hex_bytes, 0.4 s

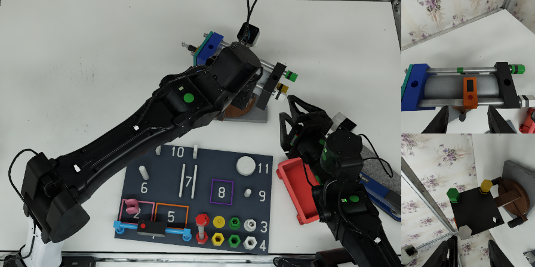R 191 800 347, -35 28 89, -19 91 -36, 45. L 85 758 411, 37 66 65, 87 0 -49, 44. Camera 990, 1 94 34, 100 -1 0

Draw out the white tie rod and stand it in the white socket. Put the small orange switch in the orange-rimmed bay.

7F28018238077FC8037D780A8218B87F87F17FA823
